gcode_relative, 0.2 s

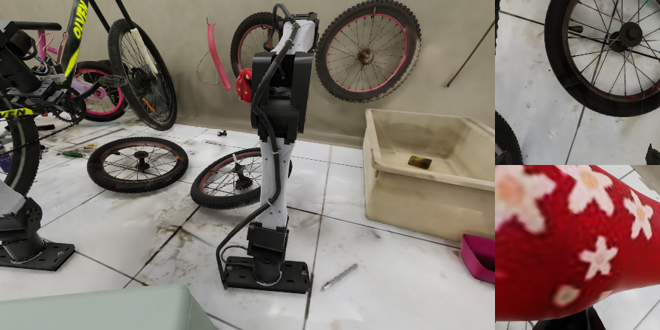R 399 -324 345, 61 30 -74, 55 -83 12, 23. L 274 356 327, 50 2 -87, 1 -100 -2, 92. Camera -331 -301 494, 87 9 -48, 10 -100 -1

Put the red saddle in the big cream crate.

T1 G91 G1 X-3.0 Y-45.4 Z7.5 A1.0 B-1.4 C-9.2 S0.0
